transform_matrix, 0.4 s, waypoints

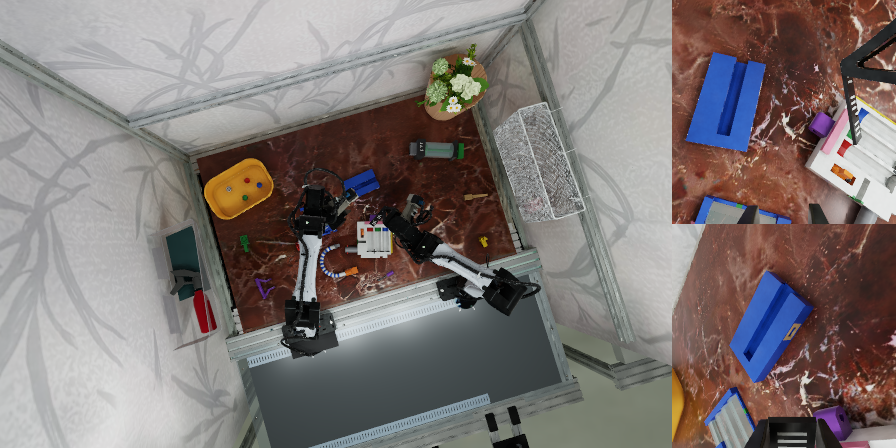R 344 -91 115, 68 17 -72, -51 -59 -63, 25. L 386 56 175, 7 -65 -76, -93 -31 17, 25. Camera 285 116 1378, 5 -1 -100, -27 -96 0
right matrix: 0.528 -0.513 0.677 0.344 -0.791 -0.587 0.173 -0.091 0.309 -0.626 -0.716 0.115; gripper: 0.025
left matrix: 0.350 -0.934 0.075 0.386 -0.697 -0.313 -0.646 0.056 0.626 0.174 -0.760 0.175; gripper: 0.025

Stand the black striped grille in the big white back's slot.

right matrix: 0.504 -0.259 0.824 0.397 -0.757 -0.592 0.277 -0.059 0.416 -0.763 -0.494 0.154; gripper: 0.021
left matrix: 0.503 -0.864 -0.003 0.412 -0.560 -0.324 -0.762 0.038 0.658 0.385 -0.647 0.177; gripper: 0.026
